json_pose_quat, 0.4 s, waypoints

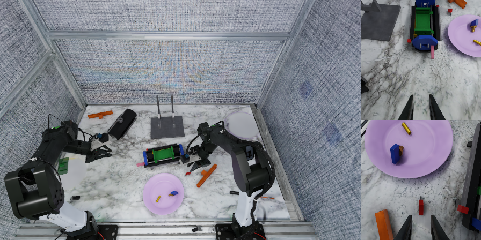R 265 -108 73, -28 53 -80, 88 48 1, 26. L 299 267 154, 19 -69 -70, -97 -25 -3, 20. Camera -126 -51 887, 65 -1 -76, -1 -100 1
{"right": {"position": [0.265, -0.108, 0.073], "rotation": [0.266, -0.482, -0.819, -0.164], "gripper": 0.026}, "left": {"position": [0.299, 0.267, 0.154], "rotation": [0.228, 0.725, -0.569, 0.313], "gripper": 0.020}}

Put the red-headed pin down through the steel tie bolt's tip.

{"right": {"position": [0.265, -0.109, 0.052], "rotation": [0.258, -0.478, -0.826, -0.148]}, "left": {"position": [0.288, 0.258, 0.170], "rotation": [0.253, 0.721, -0.558, 0.323]}}
